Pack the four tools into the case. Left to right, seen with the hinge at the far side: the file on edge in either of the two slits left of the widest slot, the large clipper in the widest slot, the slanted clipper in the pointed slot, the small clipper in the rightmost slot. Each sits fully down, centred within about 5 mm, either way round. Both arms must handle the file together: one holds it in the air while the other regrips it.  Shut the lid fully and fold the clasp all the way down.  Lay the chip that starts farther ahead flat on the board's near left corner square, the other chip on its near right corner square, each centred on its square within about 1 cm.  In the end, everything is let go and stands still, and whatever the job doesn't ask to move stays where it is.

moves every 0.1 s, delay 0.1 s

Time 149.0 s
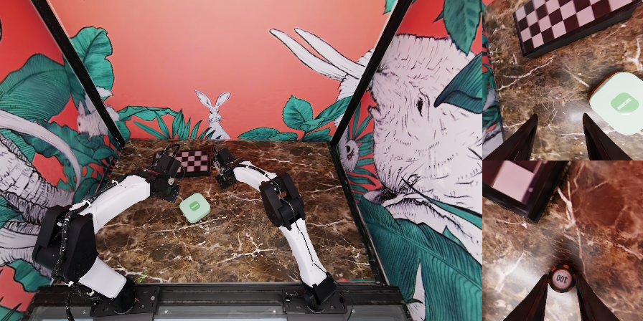C550 R488718393478591534584500555039 L432692365479589541594529484061

R499496502 L504496501
R499496501 L504496501
R500496501 L504495501
R500496501 L504496501
R500497501 L503495501
R499496501 L504496501
R500496501 L504496501
R500496501 L504496501
R500496501501500501517 L504495501
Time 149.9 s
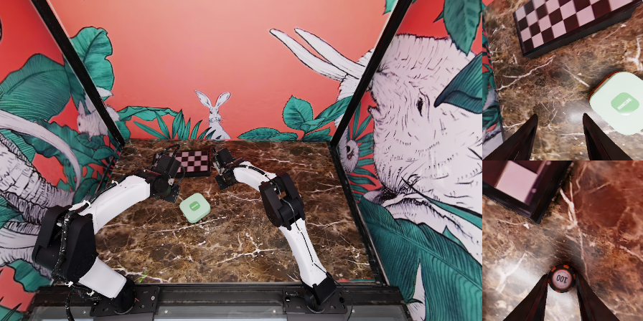C550 R488718393477591534583500555039 L432692364479589541594529484061

R500496501501500501517 L504496501
R500496501500500501511 L503496501
R500496500 L503496501
R500496500 L503495501
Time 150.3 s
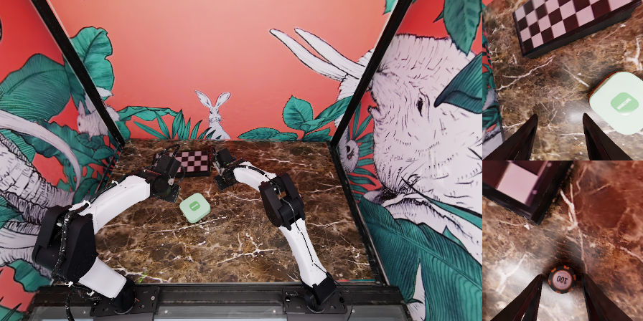C550 R487718393476591535583500555055 L432692364480589541594529484061

R501496501 L503495501
R501496501 L503496501
R501496501 L503495501
R501496501 L503495501
R501496501 L503495501
R500490502501500501500 L503495501
R500484503503500501500 L503495501
R499476505504501502500 L503496501
R498468506505501503500 L502498500
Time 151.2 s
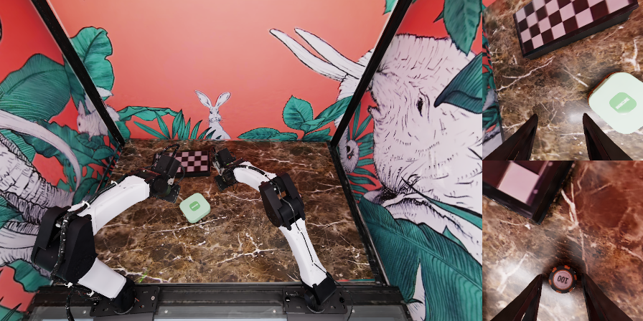C550 R487718393476591534583501556055 L432691365480589542594529484061

R501461505505501503500 L515503508501503497500
R503453505506502503500 L528507515500506495500
R519454503508505504500 L545511525499509493500
R534460501510509505500 L556515534498511491500
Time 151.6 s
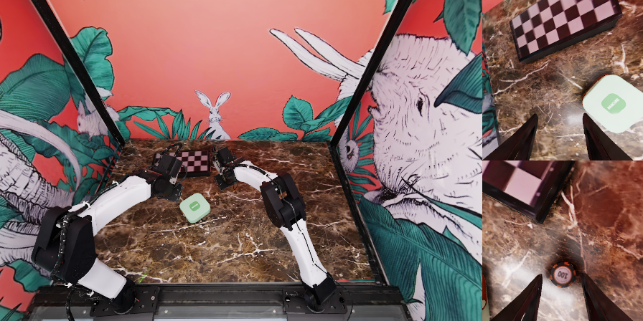C550 R488715392476591535583501556055 L437691366485589544595526480061

R554470496511513505500 L562516537498512490500
R566475500513517506500 L563516537498512489500
R570475504515519507500 L564516536498512488500
R568472507517519507500 L564517536498513488500
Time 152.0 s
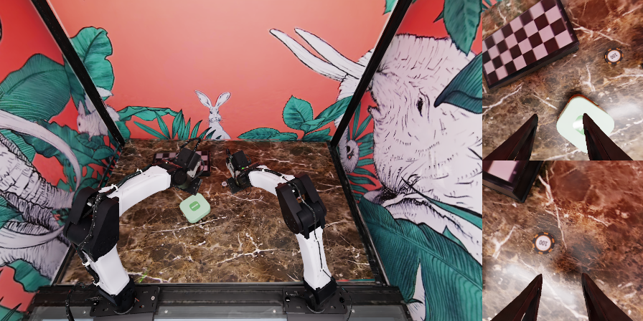C550 R504712385478589539588501548055 L456695377499590544593516468061

R566470508519519507500 L562518534498513489500
R566470507519519506500 L561519532497513490500
R568472506519519505505 L553519527497512491500
R569474505519519504505 L545519523497510492500
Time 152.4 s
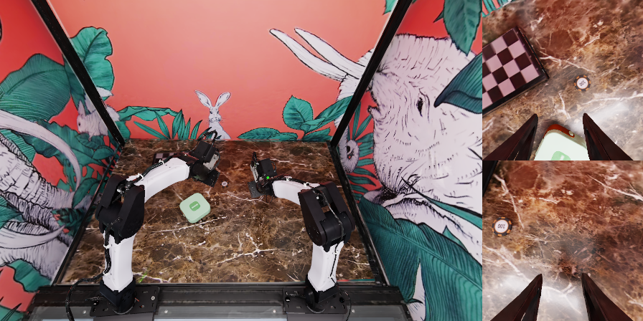C550 R527710382482585550595501532056 L475699389515589543590506457061

R570475504519519503500 L528523512497507495500
R571475502519519502500 L516526506497505498500
R570475502519518501500 L507527502497503500500
R569475502518517501500 L504526502
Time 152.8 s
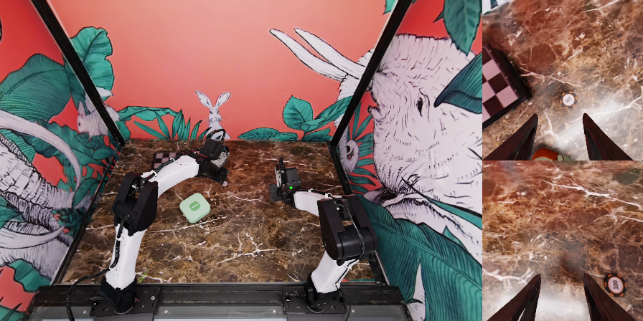C550 R549709379491579561599501513059 L484702393522589541587500451061

R560477503517514500500 L503523502
R551479503516512499500 L502520501
R531486504513507499500 L501519500
R517492506511503500500 L500520499497501501500
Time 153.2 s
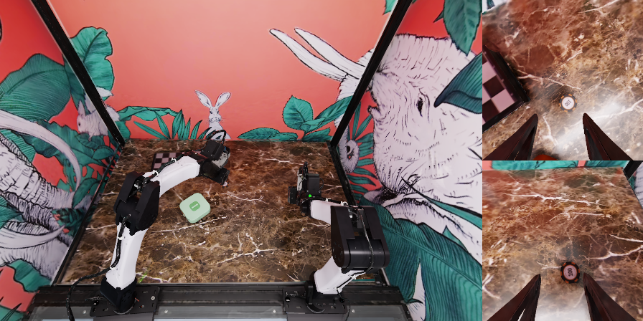C550 R569708376503573569600500496059 L484703394523588541587500450061

R508495508510501500500 L500520498497501501500
R505500507508500500500 L500520498497501501500
R504501506506501500500 L499520498497501501500
R504497505505501500500 L499520498497501502500
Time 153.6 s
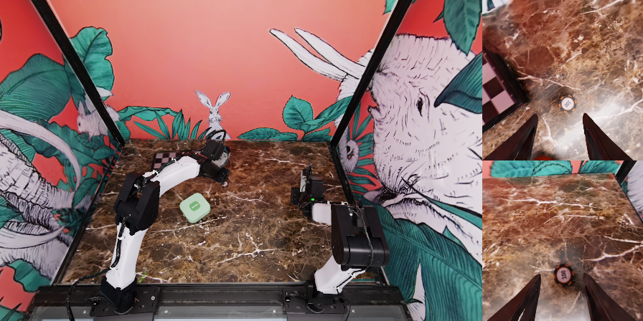C550 R571709377503569572600500495059 L485703394524588541587500450061

R504493505505501500500 L499520498496500502500
R504492504505501500500 L499520498496500502500
R504493503504501500500 L499520498497500502500
R504494503504501499500 L499519498497500501500
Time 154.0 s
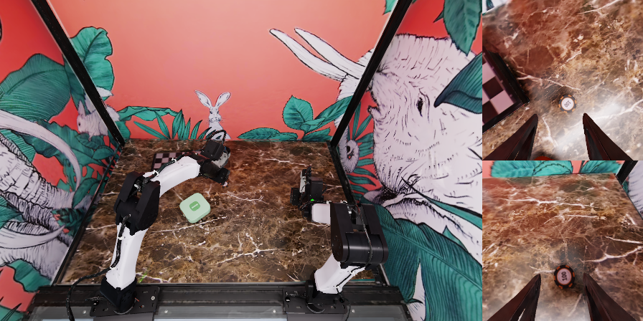C550 R571709377503568573600501495059 L485704394524588541587500450061

R504494502504501499500 L499519498497500501500
R505494502503501499500 L499519498497500501500
R505495502503502500500 L499519498496500502500
R505495502503502500500 L499518498496500502500
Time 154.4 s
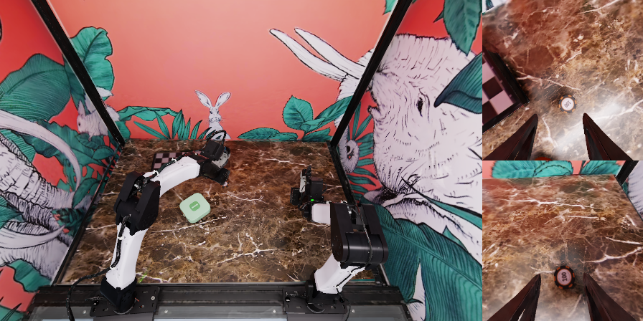C550 R571709378503568573600500496059 L485704394524588541587500450061

R505495502503502500500 L499517498497500501500
R505495502503502500500 L499513498
R504495502503502500500 L499511499
R505495502503502500500 L499511498
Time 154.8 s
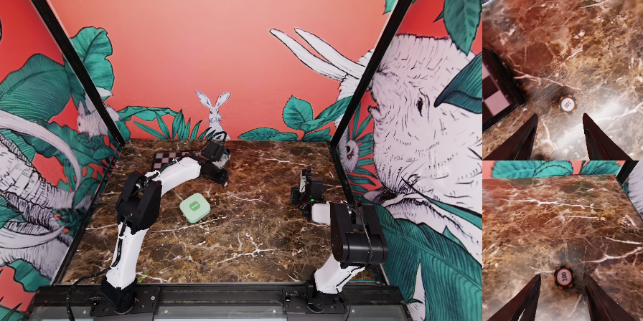C550 R571709378503568573600500496059 L485706394523588540587500450061

R504495502503502500500 L499510499
R504495501503501500500 L499510499
R504496501 L499510499
R504496501 L499510499
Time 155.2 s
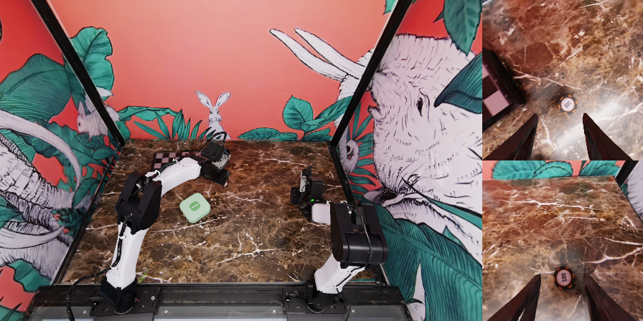C550 R571709378503568574600500495059 L485706394524588540587500450061

R503496501 L499510499
R502495502 L499509499
R502496501 L499510499
R503496501 L499510499
R503496501 L499510499
R502496501 L499510499
R502496501 L499510499
R502496501 L500512498498502501500
R502496501 L502515498498504501500
R502496501 L502516498498504501500
R502496501 L503518498498505501500
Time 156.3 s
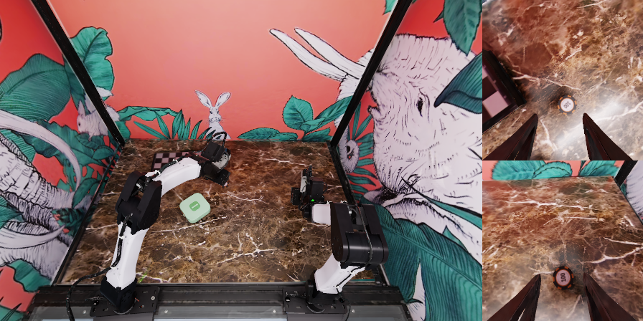C550 R571709378503567574600500495059 L485706394524588540586500449061

R502496502 L503519497498506501500
R502496502 L503517498498506501500
R501497501 L503517497498506501500
R500497501 L503517498498506501500
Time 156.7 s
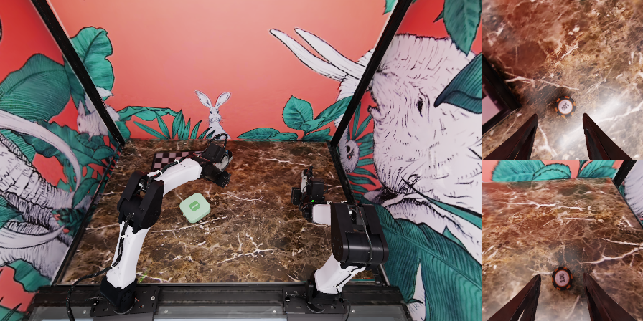C550 R572709378504566575600500495059 L486709393526589538583499445061

R500497501 L503516498498506501500
R500497501 L503517498498506501500
R500497500 L503517498499506501500
R500497500 L503514499499506501500
